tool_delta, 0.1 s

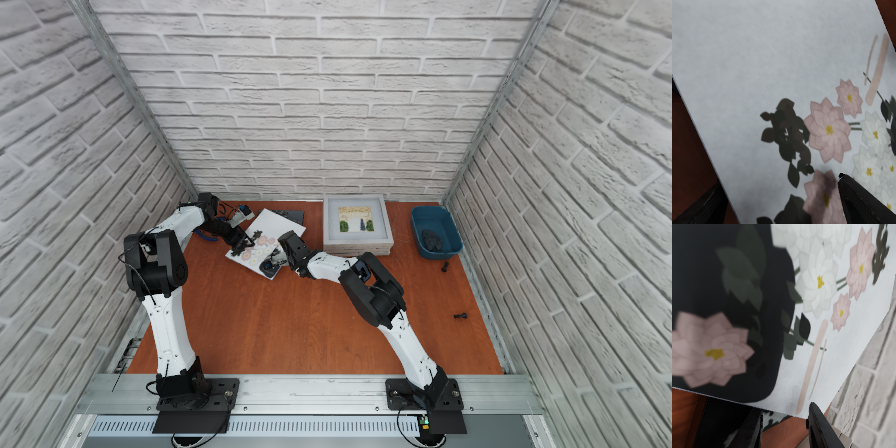R -166 767 496, -37 65 67, -27 -76 59, 33. L -341 753 535, 50 84 23, 65 -20 -73, 76. Camera 802, 1 78 63, 100 -1 0

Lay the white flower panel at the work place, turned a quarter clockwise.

R500518495495501501499 L493509510496497497499
